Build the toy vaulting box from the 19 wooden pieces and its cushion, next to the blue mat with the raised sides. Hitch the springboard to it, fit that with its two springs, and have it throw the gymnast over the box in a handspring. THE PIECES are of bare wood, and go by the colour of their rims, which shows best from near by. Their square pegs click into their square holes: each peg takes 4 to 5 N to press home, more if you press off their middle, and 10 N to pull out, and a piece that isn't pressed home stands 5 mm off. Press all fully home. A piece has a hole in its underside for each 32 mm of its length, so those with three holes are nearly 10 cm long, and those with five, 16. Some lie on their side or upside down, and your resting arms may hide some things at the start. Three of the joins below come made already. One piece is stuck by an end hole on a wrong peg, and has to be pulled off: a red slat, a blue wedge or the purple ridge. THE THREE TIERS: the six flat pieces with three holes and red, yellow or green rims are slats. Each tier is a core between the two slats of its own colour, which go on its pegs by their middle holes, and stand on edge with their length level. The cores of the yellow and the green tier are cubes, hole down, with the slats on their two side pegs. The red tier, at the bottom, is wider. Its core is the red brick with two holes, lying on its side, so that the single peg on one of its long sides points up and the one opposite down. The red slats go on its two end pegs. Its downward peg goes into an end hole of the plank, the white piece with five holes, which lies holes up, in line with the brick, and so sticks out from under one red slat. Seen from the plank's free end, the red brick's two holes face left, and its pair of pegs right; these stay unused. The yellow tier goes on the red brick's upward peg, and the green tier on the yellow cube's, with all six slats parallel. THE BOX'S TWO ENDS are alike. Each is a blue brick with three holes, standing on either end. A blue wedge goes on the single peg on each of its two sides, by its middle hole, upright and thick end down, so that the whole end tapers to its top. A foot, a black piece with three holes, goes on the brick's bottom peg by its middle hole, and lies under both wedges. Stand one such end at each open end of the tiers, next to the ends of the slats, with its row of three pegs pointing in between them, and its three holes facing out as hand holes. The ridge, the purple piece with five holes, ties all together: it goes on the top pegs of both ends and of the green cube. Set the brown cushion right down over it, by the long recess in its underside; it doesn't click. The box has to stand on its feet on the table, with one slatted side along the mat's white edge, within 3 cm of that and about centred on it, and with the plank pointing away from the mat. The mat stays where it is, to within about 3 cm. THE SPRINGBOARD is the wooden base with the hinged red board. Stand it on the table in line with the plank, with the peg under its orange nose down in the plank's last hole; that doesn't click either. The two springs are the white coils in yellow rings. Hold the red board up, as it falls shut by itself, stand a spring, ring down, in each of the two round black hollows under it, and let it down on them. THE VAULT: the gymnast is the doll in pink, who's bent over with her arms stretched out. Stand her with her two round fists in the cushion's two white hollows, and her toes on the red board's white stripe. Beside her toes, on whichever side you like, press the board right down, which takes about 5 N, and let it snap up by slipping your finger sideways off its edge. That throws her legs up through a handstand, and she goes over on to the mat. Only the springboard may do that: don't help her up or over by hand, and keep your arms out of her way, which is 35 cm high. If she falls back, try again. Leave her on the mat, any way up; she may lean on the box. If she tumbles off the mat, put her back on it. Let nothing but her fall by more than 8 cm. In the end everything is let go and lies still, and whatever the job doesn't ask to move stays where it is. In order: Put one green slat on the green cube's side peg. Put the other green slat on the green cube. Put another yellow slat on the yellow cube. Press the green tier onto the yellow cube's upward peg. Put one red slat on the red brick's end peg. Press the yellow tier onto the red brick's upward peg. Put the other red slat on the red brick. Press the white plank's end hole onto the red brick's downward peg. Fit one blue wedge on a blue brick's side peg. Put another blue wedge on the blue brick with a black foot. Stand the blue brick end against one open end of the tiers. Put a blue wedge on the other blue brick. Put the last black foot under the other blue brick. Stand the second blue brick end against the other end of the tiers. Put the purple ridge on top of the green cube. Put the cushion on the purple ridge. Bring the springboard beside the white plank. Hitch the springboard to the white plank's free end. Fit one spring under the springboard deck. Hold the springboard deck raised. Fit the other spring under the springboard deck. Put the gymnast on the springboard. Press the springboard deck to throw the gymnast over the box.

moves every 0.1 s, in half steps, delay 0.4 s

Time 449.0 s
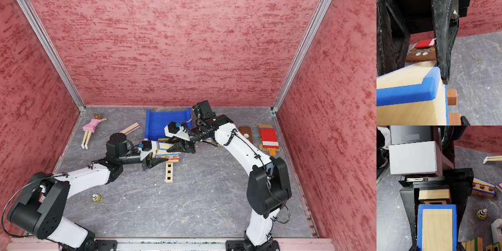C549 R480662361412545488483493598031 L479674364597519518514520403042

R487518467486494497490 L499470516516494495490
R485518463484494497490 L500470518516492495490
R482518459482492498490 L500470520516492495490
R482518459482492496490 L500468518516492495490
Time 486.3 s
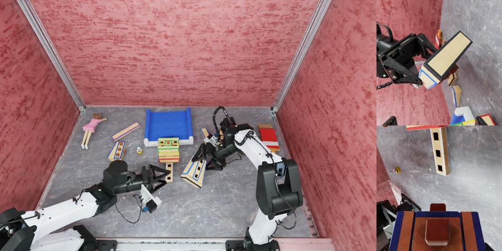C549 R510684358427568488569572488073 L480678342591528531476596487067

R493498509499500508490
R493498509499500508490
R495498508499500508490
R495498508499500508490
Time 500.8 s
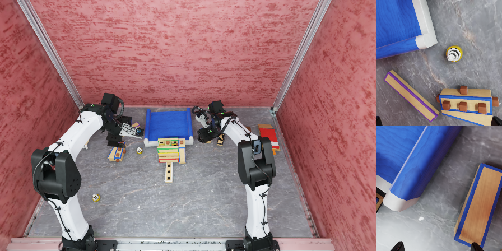C549 R519704406472590534587509549057 L428687397514596524484526405095

R520478522516524495500 L467530469473490510500
R520482520514522495500 L468530475475490508500
R518484519514518495500 L470532478477490508500
R518480521514516497500 L472530480478490506500
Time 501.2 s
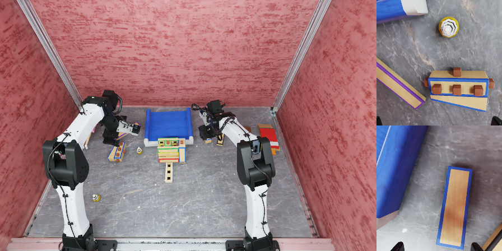C549 R522704410482590541594504534057 L421691398505599513490513401095

R513482517514514497500 L478524480480492506500
R513486515512512497500 L482524477482494504500
R511490515512510497500 L484524477482494504500
R511492515512510497500 L484530477482494504500
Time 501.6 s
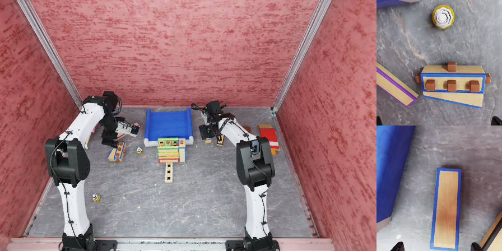C549 R523705411485589543596503528057 L418694398501600508493508401095

R511492515512508495500 L484528477482496504500
R509488513510508495500 L484528477484496503500
R509484513510506497500 L486524477484496503500
R509486513510506497500 L486524477484496503500
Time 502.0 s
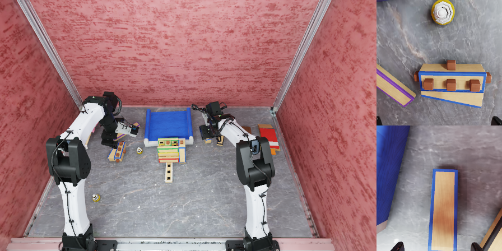C549 R523706412486589544597503525057 L418695398501600507494507400095

R509486513510506497500 L488522477484496501500
R509486513510506497500 L488522477484496501500
R509486511510506497500 L488520477484496501500
R511486511510504495500 L488522477484496501500
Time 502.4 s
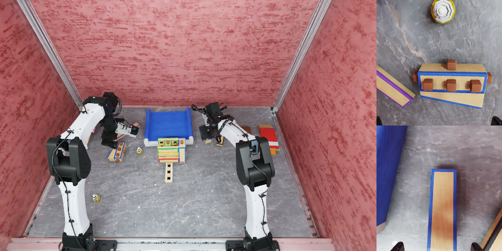C549 R524707412487589545597502524057 L417696398500600507494507400095

R511486511508504495500 L488522477484496501500
R511484511510504495500 L488522475484496501500
R509484511510504495500 L488522477484496501500
R509484511510504495500 L488522475484496501500
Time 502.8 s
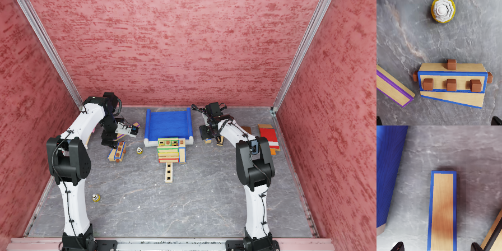C549 R523707412487588545597502524057 L417696398500600507494507400095

R511484511510504495500 L488522475484496501500
R509484511510504497500 L488522475484496501500
R511484511510504497500 L490520475484496501500
R509484511508504497500 L490520475484496501500
R511484511508504495500 L490520477484496501500
R511482511510504495500 L492520477484498501500
R511482511510504495500 L492518477484498501500
R509482511510504497500 L492516479486498501500
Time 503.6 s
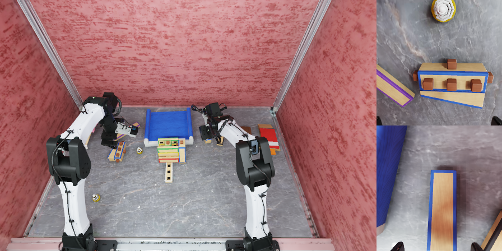C549 R524707412487588545597502524057 L417696398500600507495507400095

R509482511508504497500 L492514479486498501500
R509482511508504497500 L492514479488498501500
R511482511510504495500 L492514481488498501500
R511482511510504495500 L492514481488498501500
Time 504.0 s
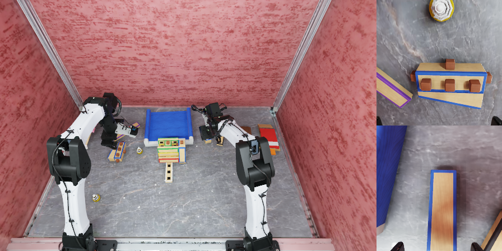C549 R524707412487588545597502524057 L417697398500600505495505400095

R511482511510504495500 L492512481488498501500
R509482511508504497500 L494512480488498501500
R509482511508504497500 L492512481488498501500
R509482511508504497500 L492512481488498501500
R511482511510504495500 L494512480488498501500
R511484511510504495500 L494512480488498501500
R509484511508504497500 L494512480488498501500
R509484511508504497500 L494512480488498501500
R509484509508504497500 L492512481488498501500
R509484509508504497500 L494512482490498501500
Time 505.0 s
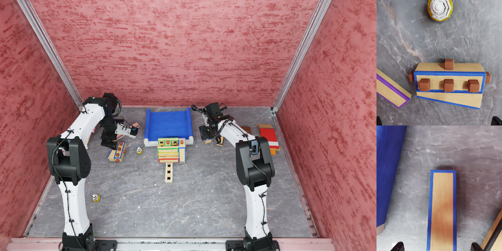C549 R524707412488588545597502524057 L416697398500600505495505400095

R509484509508504497500 L495510488492498501500
R507484509508504497500 L497508490494500501500
R507484509508504497500 L497506490494500501500
R507484507506504497500 L497506490494500501500
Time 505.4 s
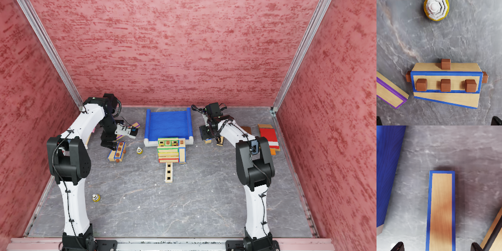C549 R524707412488588545597501524057 L416697397500600503496503400095

R505484508506502499500 L497506490494500501500
R505484508506502499500 L497506492494500501500
R504486506506502499500 L497506492
R504486506506502499500 L497506494
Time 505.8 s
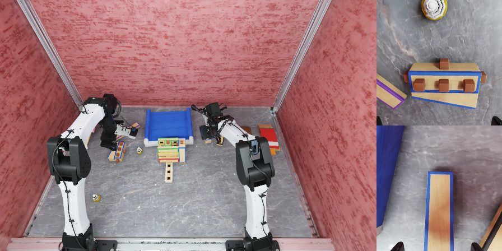C549 R524707412489588546597500523057 L416697397500600502496502400095

R504486506506502499500 L498502496
R504486506506502499500
R504486506506502499500
R504486506
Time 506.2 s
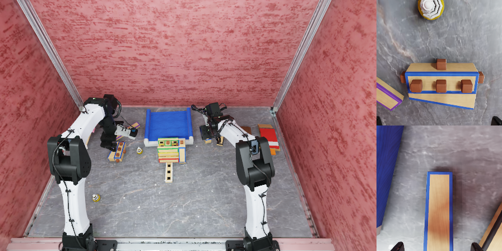C549 R524707412489588546597500523057 L416698396499600501496501400095

R504484506
R503492508 L500508498
R501498510 L500516498498500502500
R499504514 L500524498
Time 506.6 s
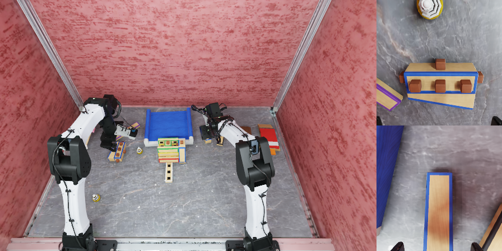C549 R524707413489588547597500523057 L416698396499600500496500400095

R497512514 L498532498
R497522516 L500536500
R496532520 L500538504
R496540522 L501536508
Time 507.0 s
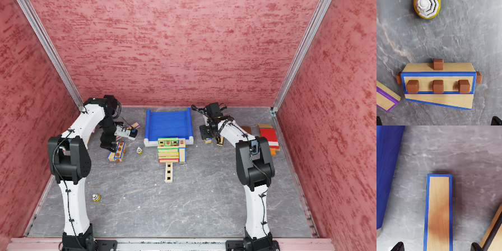C549 R524706413489587548597500523057 L415699395499600499496499400095

R496536522 L501532510
R494524525 L501530510
R494508527506502499500 L501524508
R494504529506502499500 L503522508
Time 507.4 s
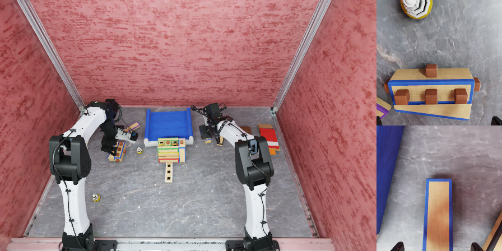C549 R524710414489587547597500523057 L415705394499600497496497400095

R494504529506502499500 L503522508
R494508527 L503522506
R496510522 L502520504
R496508520 L500518504
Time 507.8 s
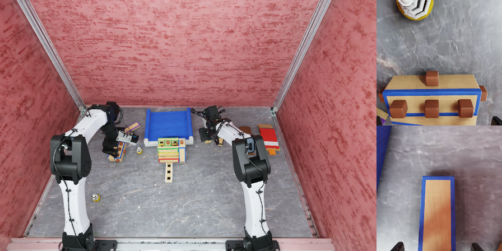C549 R524714415489588546597500523057 L415708394499600498496498400095

R496502518 L502512504
R496498518 L502510504
R495496516 L502508502
R495496516 L502508502
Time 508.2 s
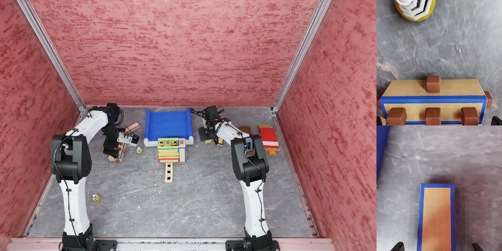C549 R523716417489588546597500523057 L415710395499600498496498400095

R497498516 L502508500
R497498516 L502506500
R497498516 L502506500
R497498516 L502506500
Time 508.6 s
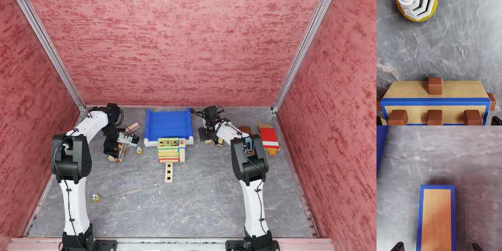C549 R523716417489588547597500523057 L415711395499600499496499400095

R497498516 L502506500
R497498516 L502506500
R497498512 L502506500
R499500506 L502506500
L502504500
L502502502
hold
R498500500500500500460 L502500502500500500460
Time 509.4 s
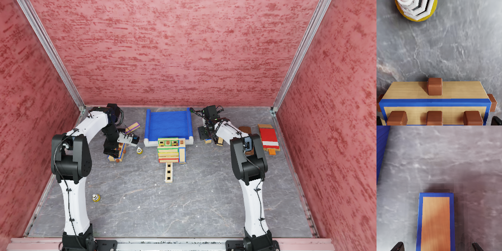C549 R523716419490587548598499522057 L415711395499600499496498400095

R498500500500500500460 L502500502500500500460
R500500500500500500461 L502500502500500500460
R500500500500500500470 L502500500500500500460
R500500500500500500470 L502500500500500500460
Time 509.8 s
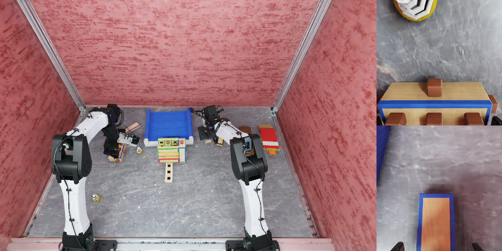C549 R523716419490587548598499522038 L415712395499600499496499400077

R500500502500500500470
hold
hold
hold
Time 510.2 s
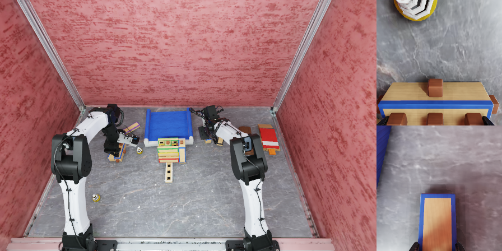C549 R523716419490587548598499522030 L415712395499600499496499400077

hold
R500486500 L500486500
R502472498 L500474500
R498444496500500502490 L504446500
R495422492 L508420501502498498490
R474394480495502512490 L529404491503492484490
R451368470494502523490 L552402475502486472490
R436372455493502531490 L565418462501484462490
R429380444491500535490 L573420464505484459490
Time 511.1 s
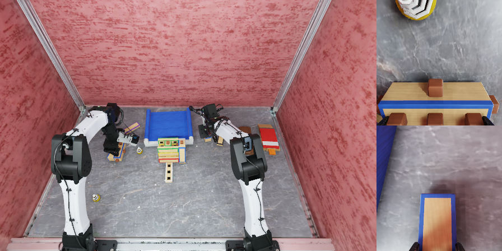C549 R522712420490587549598499522030 L415707396498600499497499400077

R431390440489500537490 L574422470509486459490
R454416452492500529490 L556438477507490467490
R452420452490502529490 L554448479507490467490
R447418446489502533490 L556454479507490463490
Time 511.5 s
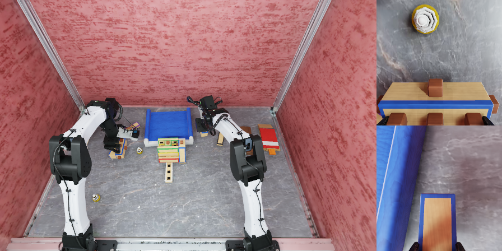C549 R514699419482586547598509520031 L421700393509600498504497400077

R435410441489500537490 L564450476509488461490
R426400434487500541490 L571440480510488457490
R424396430487500541490 L575434480510488455490
R430400434487500541490 L573436482510488455490
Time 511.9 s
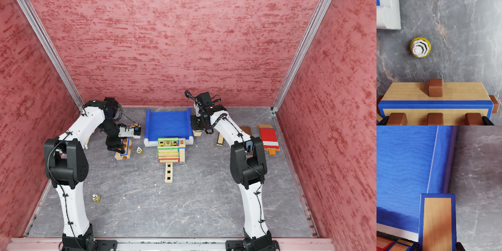C549 R507694414473587542596522517031 L427697388521598497510495401077

R432408430483498542490 L570436478508488453490
R433414425481498542490 L572436474506490451490
R442422427481498538490 L568434476506492453490
R441428419479496538490 L570430472506492451490
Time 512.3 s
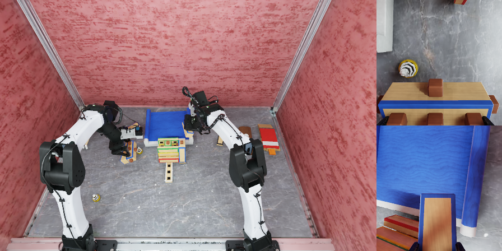C549 R496686407460584537591538514031 L434695384535593498516492402077

R440434411475496538490 L570428470506492447490
R449444416475496534490 L564430470506494451490
R445450416475494534490 L556430477506496455490
R445452420477494532490 L549434484507498461490
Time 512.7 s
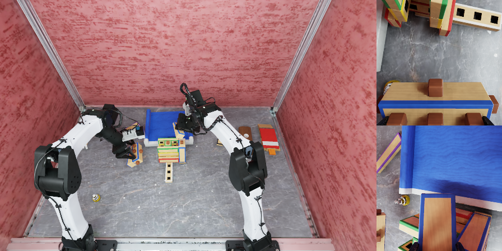C549 R486679400447579530584553509031 L441692379550587498521486403077

R449454422479494532490 L543438486507500465490
R459450437484494527490 L537444487507500469490
R467454447490496525490 L531446489510502473490
R472456456494496521490 L527446492510502477490
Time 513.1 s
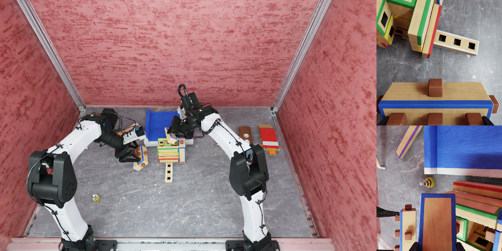C549 R478677390437576519577564500031 L447689374562578498523479405077

R476462458496496518490 L526446494510502479490
R477462462497494516490 L526448494510502479490
R483464465497494516490 L523452492510504479490
R487462469499494516490 L521452492510504481490
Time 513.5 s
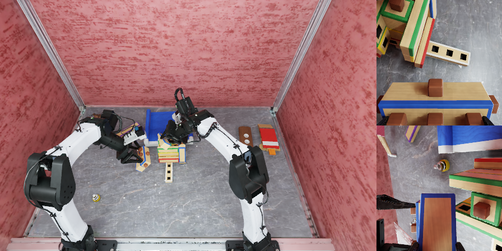C549 R472677383432572513572569494031 L449688372567575497524476406077

R489464471501494514490 L520454494512504481490
R487466471503494514490 L520452496513504483490
R485466469503494512490 L518454496513504483490
R490464473503494512490 L518452498513504483490
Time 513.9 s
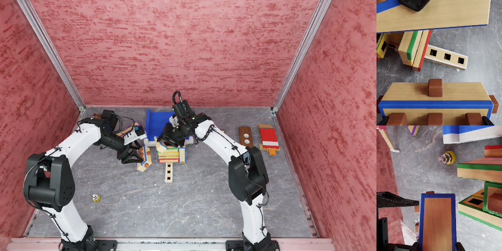C549 R469677381430571510570571492031 L450687372568573497524475406077

R496460478505494512490 L518452498513504483490
R500460482505494512490 L518454496513504483490
R502460480505494510490 L518454496513504485490
R502460480505494510490 L518454496513504485490
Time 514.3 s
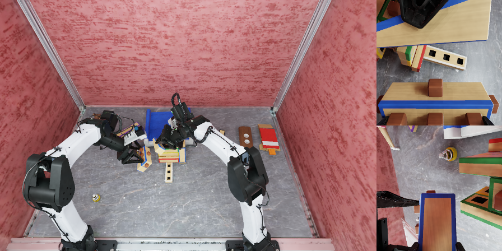C549 R467679379429570510569572491031 L450687371568573497524474406077

R502460480505494510490 L518454496513504485490
R502460480505494510490 L518454496513504485490
R502460480505494510490 L516454497513504485490
R502460480505494510490 L516454497513504485490
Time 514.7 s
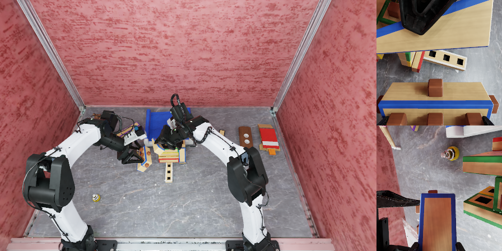C549 R467678379429570510569572491031 L450687371569573498524475406077

R503462484505494510490 L516454497513504485490
R501472490503496508490 L516456497513504485490
R500490496 L516456497511504485490
R502506498 L516460499511504485490
R502510500 L514468499507504487490
R502510500 L514470499507504487490
